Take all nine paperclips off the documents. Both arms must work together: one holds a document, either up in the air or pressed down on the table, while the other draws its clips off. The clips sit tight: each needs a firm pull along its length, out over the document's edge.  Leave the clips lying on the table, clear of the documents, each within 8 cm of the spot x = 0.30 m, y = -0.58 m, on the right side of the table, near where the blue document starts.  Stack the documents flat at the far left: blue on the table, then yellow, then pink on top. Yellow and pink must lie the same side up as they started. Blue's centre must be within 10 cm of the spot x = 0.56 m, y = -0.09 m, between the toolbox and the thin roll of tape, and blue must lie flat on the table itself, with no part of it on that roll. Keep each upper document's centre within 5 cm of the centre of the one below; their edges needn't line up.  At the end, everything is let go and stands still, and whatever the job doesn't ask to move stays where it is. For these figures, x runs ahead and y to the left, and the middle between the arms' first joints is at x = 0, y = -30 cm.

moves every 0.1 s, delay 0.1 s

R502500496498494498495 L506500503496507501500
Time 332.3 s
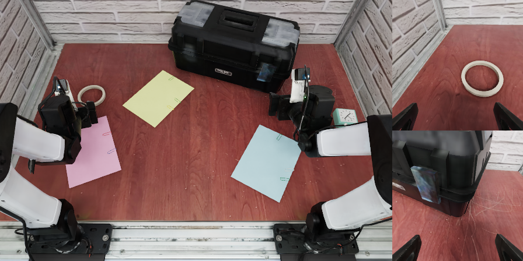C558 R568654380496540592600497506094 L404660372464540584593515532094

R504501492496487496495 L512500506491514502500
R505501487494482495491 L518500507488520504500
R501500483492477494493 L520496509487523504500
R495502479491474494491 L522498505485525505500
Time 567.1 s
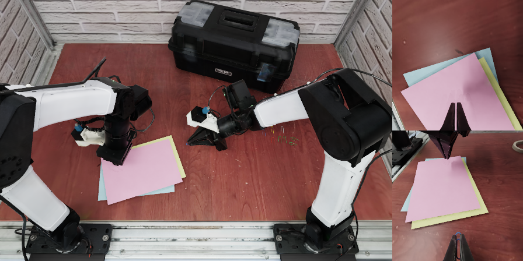C558 R499667344414550488489506599007 L444668326476596483521522595006

R544502514501508498495 L509495487494514492505
R544503511500508498495 L510497487493516491509
R545503509500508498495 L510499485493518491509
R545503506500508499495 L510500483493518491506
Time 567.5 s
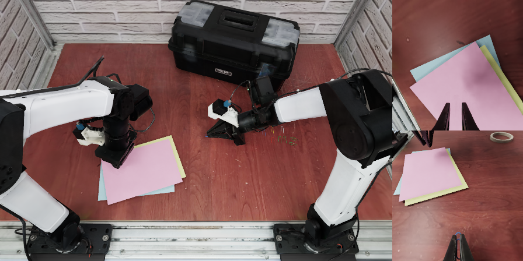C558 R513667349415552499501505600007 L446666324480597483533523591020

R545502503500508499495 L509502482492519491510
R545501500500508499495 L509502482492519490509
R544501499500508499495 L509503482492519490505
R545501496500508499495 L510503481493519490510
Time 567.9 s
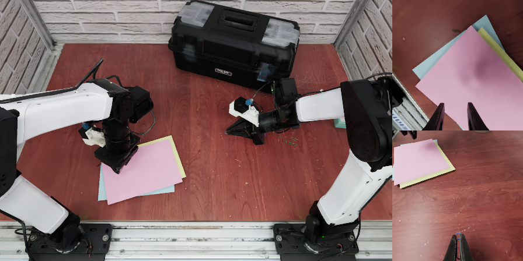C558 R527667352416554510514504599007 L449666321484597482549524584029

R545502493499508499495 L510503482493519490510
R544502490499509499495 L510503483494519490505
R542502487499509499495 L510503484494519489509
R542502484499510499495 L511503483494520489509
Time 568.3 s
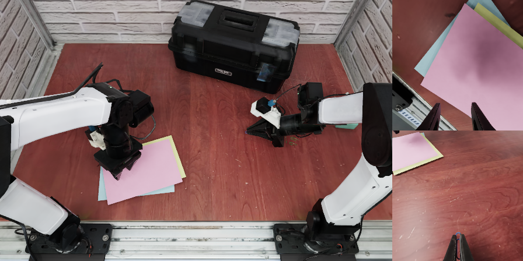C558 R542668351420556520526503596007 L451665317488597480564523573042

R539502484499509499495 L511503485494519489506
R538503480499510499495 L512503484494520489510
R537503477499510499495 L511503484494520488509
R532503477498509499495 L511503485494519489505
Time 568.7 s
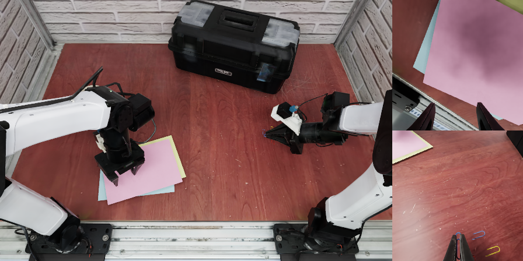C558 R556668348424557532540501592007 L453665313492597477577521560056

R529508476498509499495 L511503484494521488510
R527515474498510498495 L512503482494523487509
R522525478497507499495 L512504480493525485514
R517530486498503499495 L512504480493526484509
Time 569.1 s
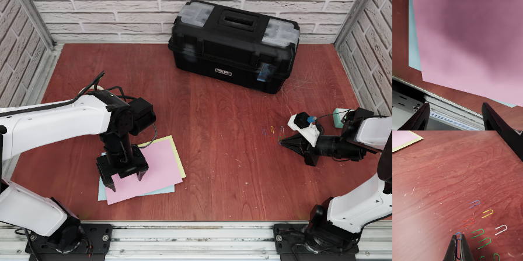C558 R565671341430558541551501586007 L455666309496596473589516543069

R510524495 L512505482493527484514
R506517497 L512506483493527484510
R503507498501499499514 L514513482495522486508
R502504498 L515521480496516489500
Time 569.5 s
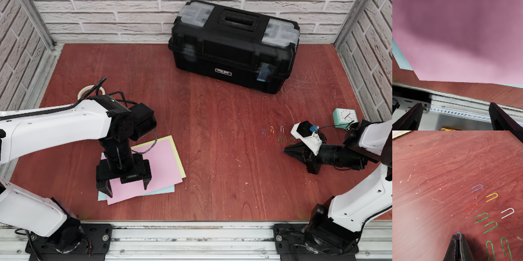C558 R567675340430559541551500586008 L457667304500595468598507521084

R502502497499500500509 L513519484497510492500
R501500497 L511512492498506493500
R502487496 L509507499499503494500
R502475495 L507506498498502495500
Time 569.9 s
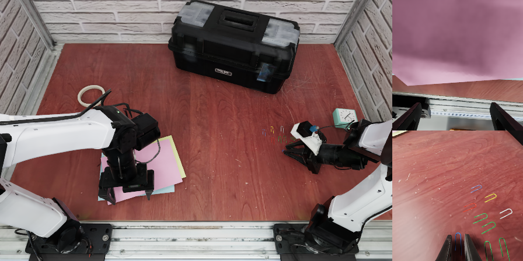C558 R567675341430559541551499586018 L459670301501595468599504514085

R503466495 L505506497498502496500
R503465495496500501500 L505506496497502497500
R501475493494500503500 L503505497497502498500
R500481489493500503500 L503503498
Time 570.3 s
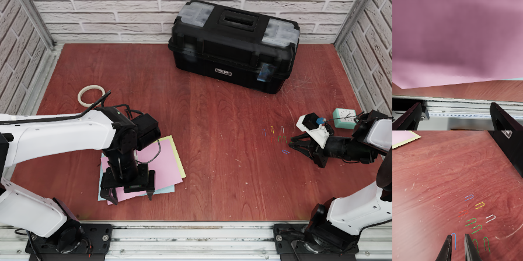C558 R569663342431558543550495586018 L460671301503594466599502512085

R500485488493501503500 L501501498
R501485490494501502500
R502486492495501501500
R502490494496501501500
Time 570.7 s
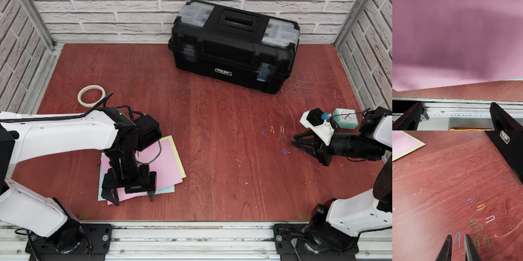C558 R568659340431559542551498586018 L460672300504594465599500511085

R503493494493507497527
R505495494490512493527
R506496493488518491540
R506501493485521491525
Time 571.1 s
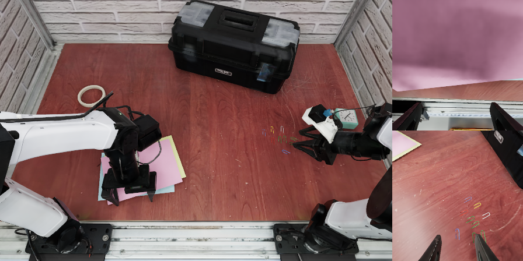C558 R569655339439564547558496581056 L460672300504594465599500511085

R507506493483523491538
R510508494483524490526
R510509496487519493514
R510509497490514496500
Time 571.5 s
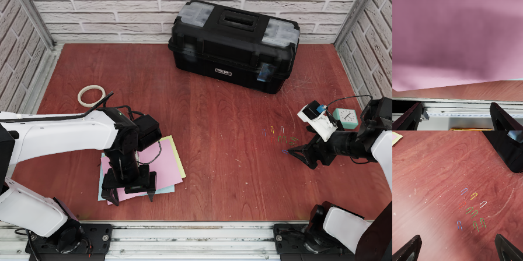C558 R569654337454574549571498570093 L460672300504594465599500511085

R508509499493509498500
R505508500495505499500
R504506500497502499500
R503504500
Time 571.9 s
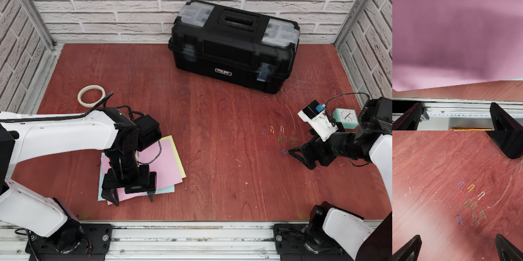C558 R571655336459577548576500565093 L460672300504594465599500511085

R502504500
R502502500
hold
hold
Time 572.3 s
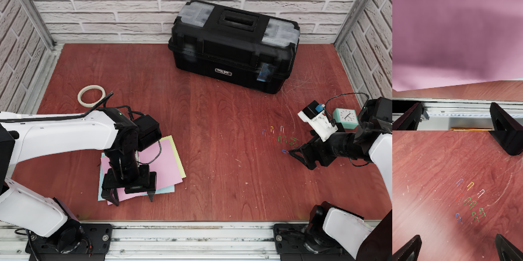C558 R571656336459578547576501564093 L460672300503594465599501511085

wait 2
L500507499
L499515497
L499519497
L501521500
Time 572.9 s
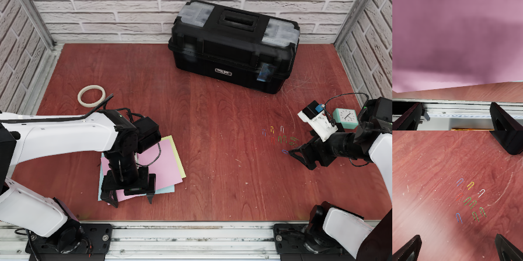C558 R571656336459578547576501565093 L459674298502593464599502511085

L503520507504500499500
L502519512507501500500
L502514513506501500500
L502511514505500500500
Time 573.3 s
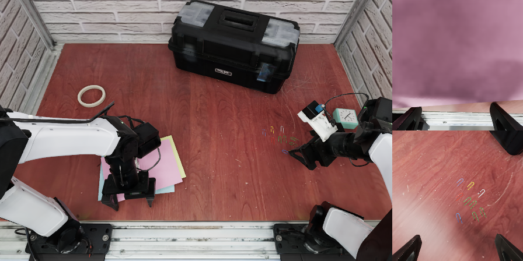C558 R571656336459578547576501565093 L459677299502594465599501511085

L501511518505500500500
L501511523505500500500
L501510528505500500500
L501510533506500500500
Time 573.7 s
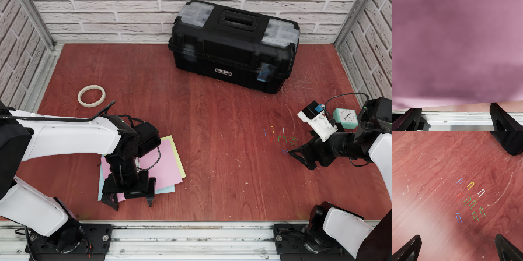C558 R571656336459578547576501565093 L459677299503592462600501509085

L500510539508500501500
L500510542509501501500
L499511545509502501500
L499510546509502501500
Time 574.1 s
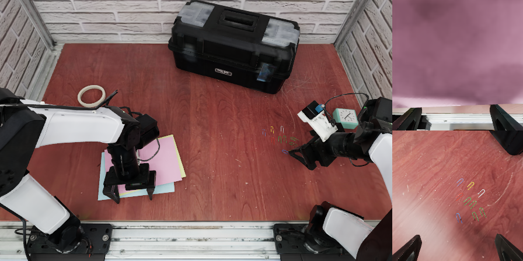C558 R571656336459578547576501565093 L459677305503592461600501510085

L498511547508503501500
L498511548508503500500
L497511547508503500500
L497511547508504501500
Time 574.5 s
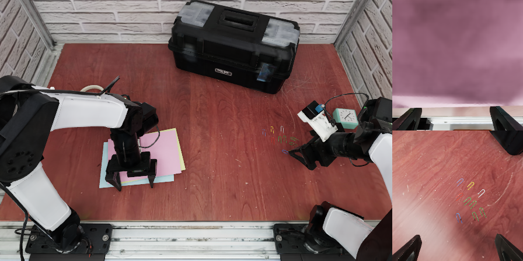C558 R571656336459578547576501565093 L458677314503592461600501510085

L497511548508504501500
L498511549508504500500
L497512548508503500500
L496512546507503500500
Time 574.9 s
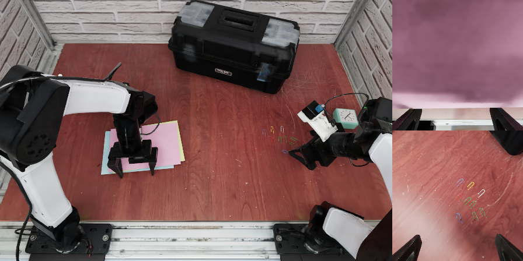C558 R571656336459578547576501565093 L458677324503592462600501508085

L497512545508503500500
L497512545508502501500
L497512544509502501500
L497512543509501501500
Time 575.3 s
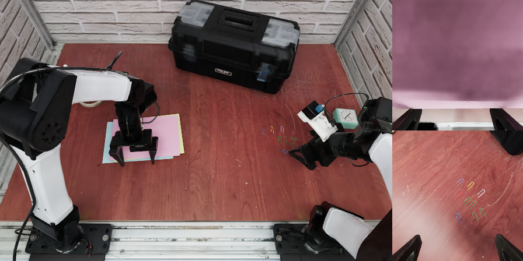C558 R571656336459578547576501565093 L457677333502593463600501507085

L496512541509500501500
L496512541509500501500
L496512541508500501500
L496512541508500501500
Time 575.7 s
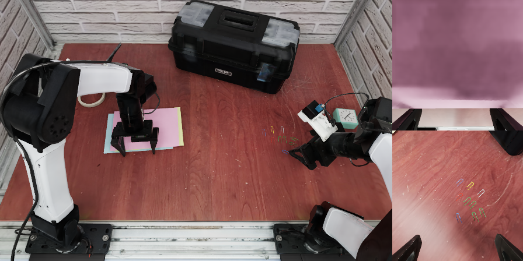C558 R571656336459578547576501565093 L457677341502594467600501507085

L496512540508500501500
L496513539507500501500
L496513539507500501500
L496513539507500501500
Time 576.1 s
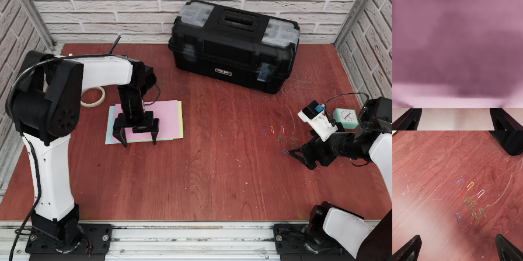C558 R571656336459578547576501565093 L457677349502595470600501508085

L495513538507500501500
L495513538507499501500
L495513538506499501500
L495513537506499501500
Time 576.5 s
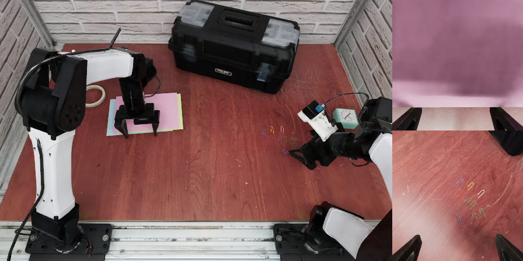C558 R571656336459578547576501565093 L457677357502596473600501509085

L495513536506500501500
L495514536506500501500
L495514536506500501500
L495514537505499501500
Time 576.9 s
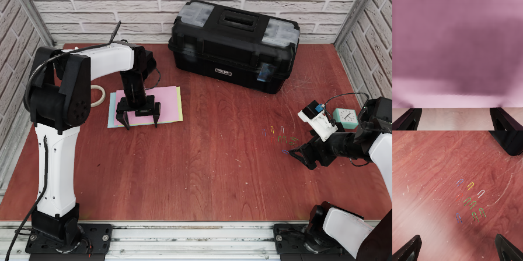C558 R571656336459578547576501565093 L457677365502597476600501510085

L494514536505499501500
L494514536505500501500
L493515534505500501500
L494515533504500501500
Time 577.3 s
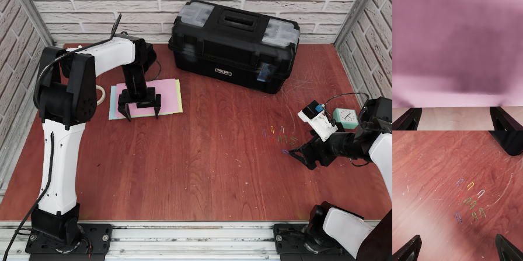C558 R571656336459578547576501565093 L457677374501598480599501511085

L494515532504500501500
L494515533504499501500
L493516525503500501500
L493516517
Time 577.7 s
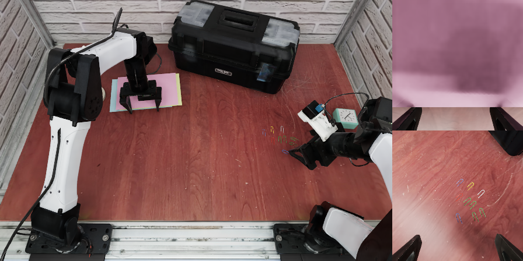C558 R571656336459578547576501565093 L457677381501598482599501511085

L493515511
L494514510
L494505505503500500500
L495497500503500500500
L495484493503500500500
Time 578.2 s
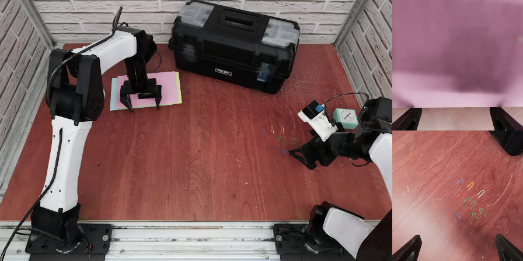C558 R571656336459578547576501565093 L456677380501598482599501511085

L496471489503500500500
L496468493508500500500
L495470496513499500500
L495477498516499501500
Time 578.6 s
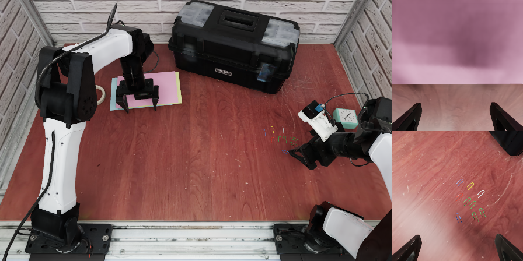C558 R571656336459578547576501565093 L454670375501599484599501511085

L497483503519499501500
L498485508522499501500
L498484510524499501500
L497481511527498501505
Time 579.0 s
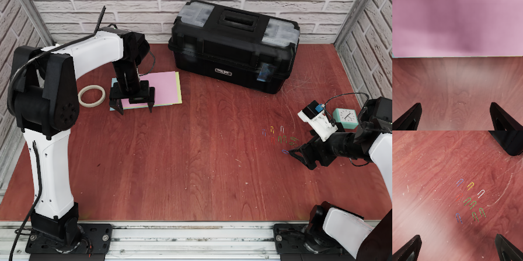C558 R571656336459578547576501565093 L453666370499600496599502510085

L498479512528498501505
L498478512529498501500
L498477514530498501500
L497476513531497502500
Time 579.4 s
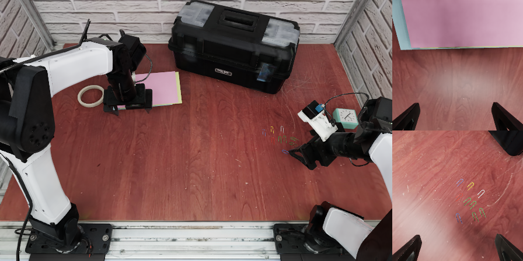C558 R571656336459578547576501565093 L451661366497599516600502509089

L496474512532497502500
L496471512533497501500
L496469512534497501500
L498475516527497500500
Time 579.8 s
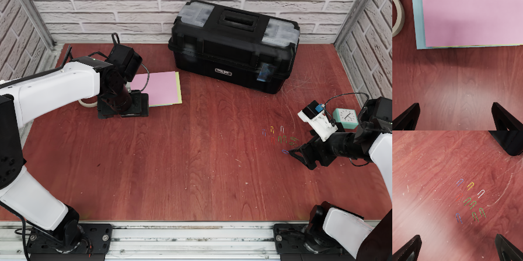C558 R571656336459578547576501565093 L449655361493591541600503509089

L500480521520496499500
L501486523514496499500
L501491518510497499500
L501493515508497499500
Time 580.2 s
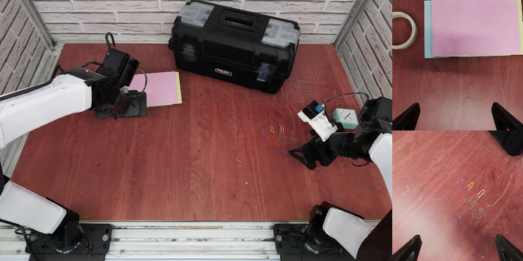C558 R571656336459578547576501565093 L449653363493587549599503510089

L501494513507498498500
L501495510506498498500
L501496507504499499500
L500497505
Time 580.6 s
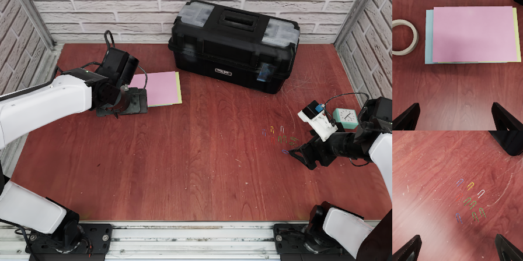C558 R571656336459578547576501565093 L449652366493584553599502511089

L500498503
hold
hold
hold
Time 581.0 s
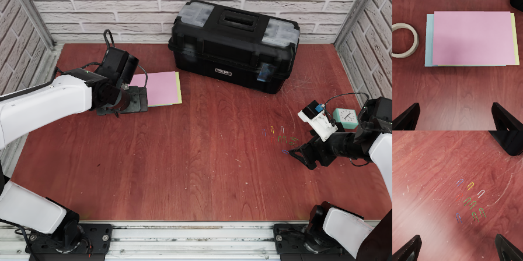C558 R571656336459578547576501565093 L449651367493584554599501512089

hold
hold
hold
hold
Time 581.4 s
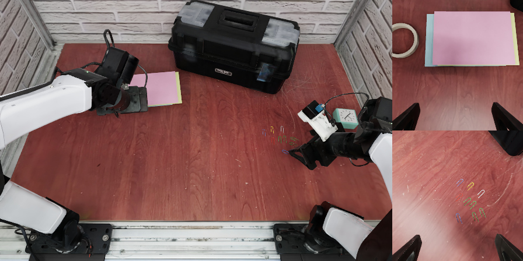C558 R571656336459578547576501565093 L449651367493584554599501512089

hold
hold
hold
hold
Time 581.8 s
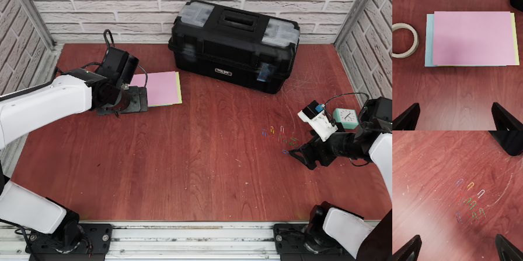C558 R571656336459578547576501565093 L449651367493584554599501512089

hold
hold
hold
hold
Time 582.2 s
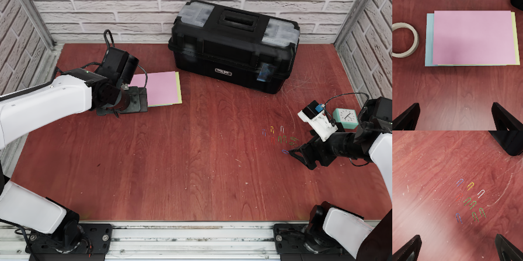C558 R571656336459578547576501565093 L449651366493584554599501512089

done
